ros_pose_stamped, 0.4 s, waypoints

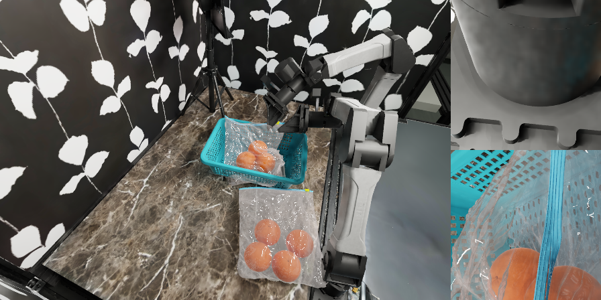R 312 -69 147, 45 60 -66, -3 -73 -69, 7. L 273 -69 145, 97 22 -15, 7 -75 -65, 6. Camera 169 593 677, 31 -64 -70, -90 -45 0
right_pose: {position: {x: 0.3117, y: -0.0692, z: 0.1467}, orientation: {x: -0.904, y: 0.099, z: -0.212, w: 0.357}}
right_gripper: {position: 0.0072}
left_pose: {position: {x: 0.2726, y: -0.0693, z: 0.1450}, orientation: {x: -0.733, y: 0.187, z: -0.583, w: 0.297}}
left_gripper: {position: 0.0057}

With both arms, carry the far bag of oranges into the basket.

right_pose: {position: {x: 0.3119, y: -0.0773, z: 0.1424}, orientation: {x: -0.907, y: 0.108, z: -0.227, w: 0.339}}
right_gripper: {position: 0.0411}
left_pose: {position: {x: 0.2743, y: -0.0714, z: 0.1385}, orientation: {x: -0.733, y: 0.196, z: -0.576, w: 0.305}}
left_gripper: {position: 0.0369}
